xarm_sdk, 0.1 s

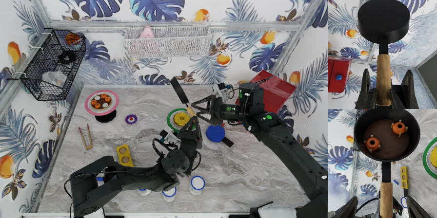R 322 -71 319, 33 90 -30, 15 -36 -92, 73. L 288 -61 303, 93 -29 24, -13 36 92, 20. Camera -116 58 874, 62 -1 -78, -1 -100 1
right.set_servo_cartesian([321.9, -70.8, 319.1, -107.8, -14.5, -15.7])
right.set_gripper_position(669)
left.set_servo_cartesian([288.0, -61.2, 302.8, 75.3, 17.3, 68.1])
left.set_gripper_position(182)

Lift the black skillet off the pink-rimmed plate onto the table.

right.set_servo_cartesian([328.3, -61.1, 311.5, -108.7, -13.2, -14.1])
right.set_gripper_position(675)
left.set_servo_cartesian([287.3, -60.4, 306.7, 74.8, 17.3, 67.7])
left.set_gripper_position(0)
